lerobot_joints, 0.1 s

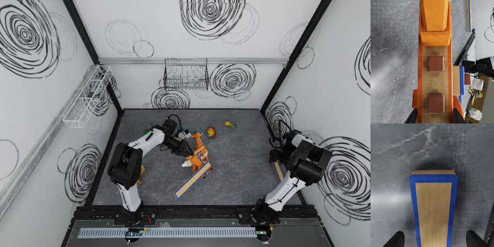R joints -35 111 74 -53 0 -32, 290 -499 20, 0 0 -100, -2 -100 0, 63. L joints -24 104 75 -50 54 -7, 273 32 140, -23 -79 -57, -28 -50 82, 32. Camera -126 65 886, 64 -1 -77, 0 -100 1
{"right_j1.pos": -34.7, "right_j2.pos": 111.4, "right_j3.pos": 74.5, "right_j4.pos": -52.9, "right_j5.pos": -0.2, "right_j6.pos": -32.4, "right_grip.pos": 69, "left_j1.pos": -24.0, "left_j2.pos": 104.5, "left_j3.pos": 75.5, "left_j4.pos": -50.1, "left_j5.pos": 54.5, "left_j6.pos": -6.5, "left_grip.pos": 34}

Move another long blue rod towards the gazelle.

{"right_j1.pos": -34.7, "right_j2.pos": 111.4, "right_j3.pos": 74.5, "right_j4.pos": -52.9, "right_j5.pos": -0.2, "right_j6.pos": -32.4, "right_grip.pos": 66, "left_j1.pos": -24.0, "left_j2.pos": 104.5, "left_j3.pos": 75.5, "left_j4.pos": -50.1, "left_j5.pos": 54.5, "left_j6.pos": -6.5, "left_grip.pos": 20}
